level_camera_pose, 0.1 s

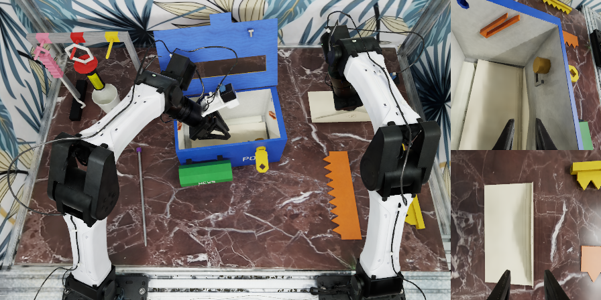R 320 753 465, 41 91 11, 2 11 -99, 38. L -16 736 367, 74 65 -15, 11 -34 -94, 25. Camera 867, -2 92 40, 100 2 0
R580688366541591511502511401038 L496684342574565485511466406025

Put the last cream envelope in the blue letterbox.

R580689367540591511502511401037 L496683342574565485510466407026
